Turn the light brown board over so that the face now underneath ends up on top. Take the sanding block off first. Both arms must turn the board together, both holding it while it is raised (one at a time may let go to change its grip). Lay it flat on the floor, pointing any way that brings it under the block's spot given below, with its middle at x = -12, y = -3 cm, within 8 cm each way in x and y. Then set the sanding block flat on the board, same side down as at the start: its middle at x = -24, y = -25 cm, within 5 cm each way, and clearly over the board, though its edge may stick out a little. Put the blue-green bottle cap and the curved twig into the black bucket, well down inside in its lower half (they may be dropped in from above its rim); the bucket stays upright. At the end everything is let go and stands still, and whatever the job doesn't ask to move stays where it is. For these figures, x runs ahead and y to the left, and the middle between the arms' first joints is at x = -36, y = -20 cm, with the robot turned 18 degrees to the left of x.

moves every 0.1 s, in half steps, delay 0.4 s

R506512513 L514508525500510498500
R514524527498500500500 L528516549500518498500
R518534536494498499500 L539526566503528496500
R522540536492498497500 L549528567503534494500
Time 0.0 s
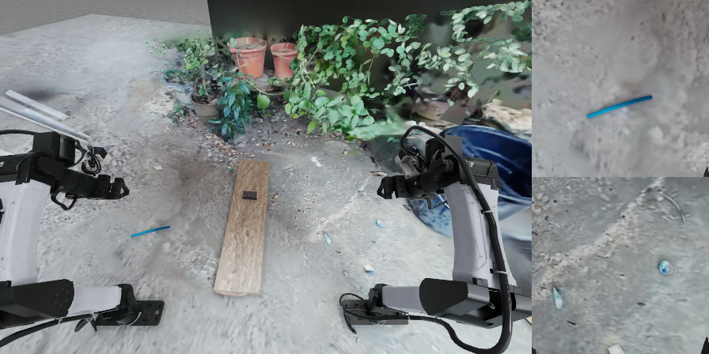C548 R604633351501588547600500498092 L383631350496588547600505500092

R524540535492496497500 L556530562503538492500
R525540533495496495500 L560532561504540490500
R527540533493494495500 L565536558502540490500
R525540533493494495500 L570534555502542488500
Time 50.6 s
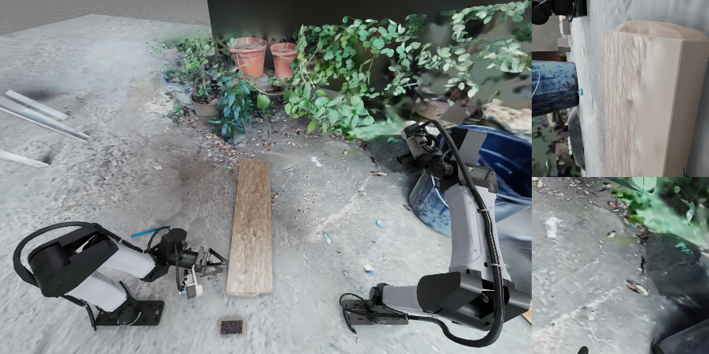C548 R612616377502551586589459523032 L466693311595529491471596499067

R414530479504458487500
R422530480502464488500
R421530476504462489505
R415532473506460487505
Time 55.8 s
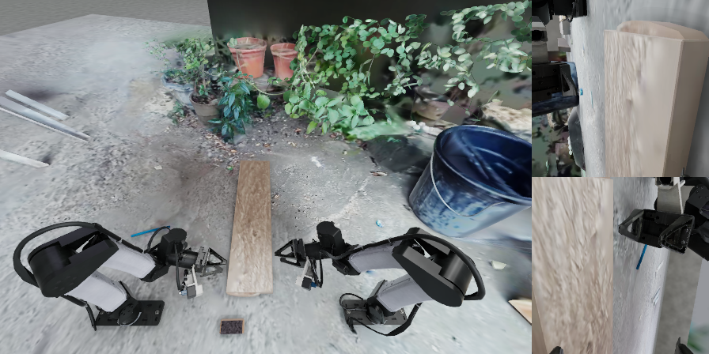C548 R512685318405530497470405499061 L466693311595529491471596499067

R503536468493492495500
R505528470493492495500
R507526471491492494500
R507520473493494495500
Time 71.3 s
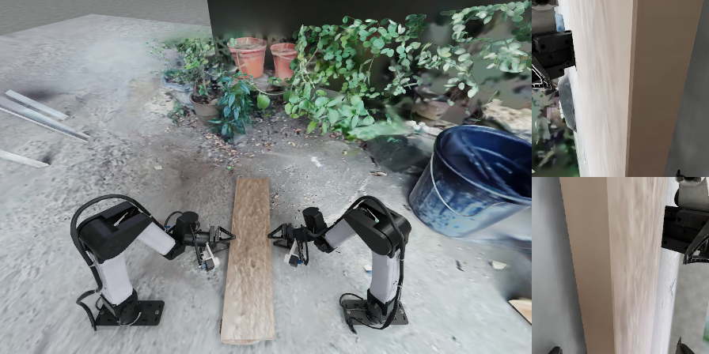C548 R506699340406533499467406506062 L473699337595531507469595497062

R475510502 L523500510508502499500
R479510503 L519504509506500501500
R484510501496500497492 L513504508500500500491
R487512502490500498492 L508504510496500501491
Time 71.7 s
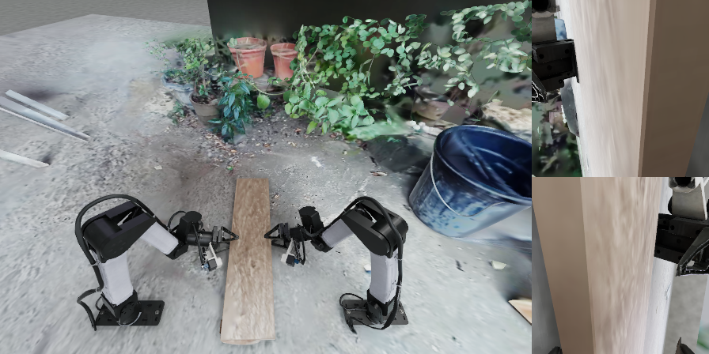C548 R503697340405532498468405503062 L475698337595531505469595499062

R487510502490498498486 L507506509494500499486
R487510502492498501490 L508502510496502497491
R488506500493496503486 L509500506498502498486
R488504500493496503491 L509498506501502496491
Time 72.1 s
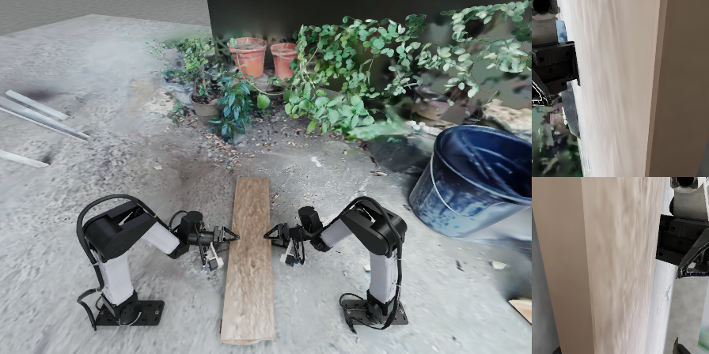C548 R503698340406533498467406504055 L475699337595532505468595498054

R488500500495496503495 L511494506503504494495
R486496500497496504500 L511490506503504494500
R486496500497496504500 L511490506503504494500
R486496500497496504500 L511490506503504494500
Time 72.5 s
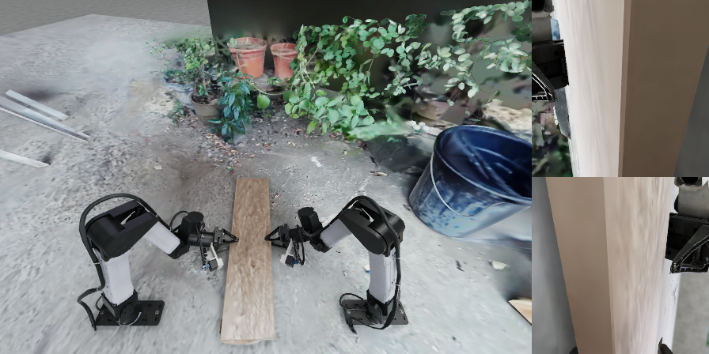C548 R504701340406535498465407507037 L475702337594534505467594494037

R486496500497496504500 L511488506503504494500
R486496500497494504500 L511490506503504494500
R486496500497496504500 L511490506503504494500
R489496502 L511490506505502497500
R491494503 L509490506
R493494503 L509490508
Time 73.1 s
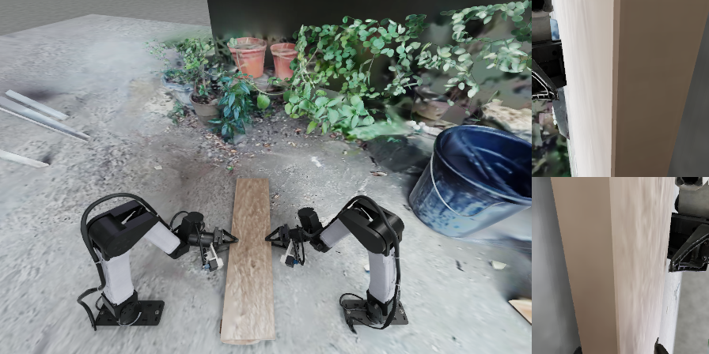C548 R503701340406535497465407508036 L475702337594533504467594494036

R494494501 L507490509
R494494501 L507490509
R496494501 L505490509
R496494501 L505490509
